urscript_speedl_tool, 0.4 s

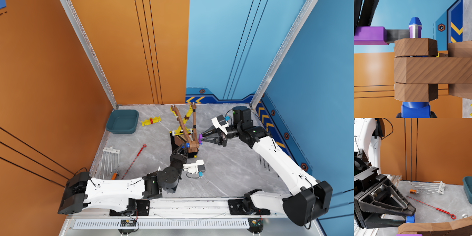R 104 542 345, -98 14 -14, -14 0 99, 19. L 23 594 327, 34 2 94, -3 100 -1, 22. Camera 876, -1 76 64, 100 1 0

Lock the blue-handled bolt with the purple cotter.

speedl(in_tool([-0.005, 0.003, 0.000, 0.00, 0.00, 0.01]), a=5) # right
rq_move(255) # right
speedl(in_tool([0.000, 0.000, 0.000, 0.00, 0.00, 0.00]), a=5) # left
rq_move(255) # left
